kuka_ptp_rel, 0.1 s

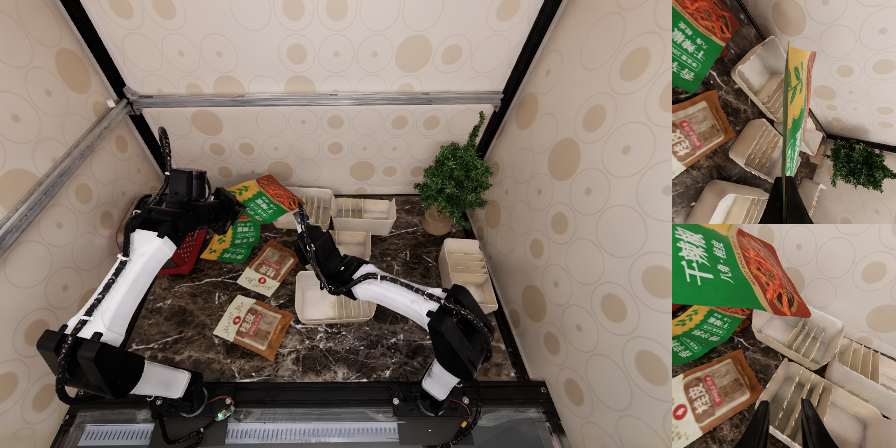R joints 51 94 69 0 27 1, 376 19 230, 86 33 -39, 42 -89 18, 23. L joints -14 83 88 -44 12 -65, 400 190 312, 70 -35 -62, 41 -51 75, 2. Camera -123 -58 889, 63 0 -78, 0 -100 0

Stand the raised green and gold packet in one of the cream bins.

R: PTP_REL {A1 1.79, A2 -1.66, A3 -1.82, A4 1.73, A5 1.46, A6 -1.28}
R: GRIP(28.3)
L: PTP_REL {A1 -0.65, A2 0.20, A3 1.42, A4 -2.03, A5 -0.01, A6 0.61}
L: GRIP(0.0)
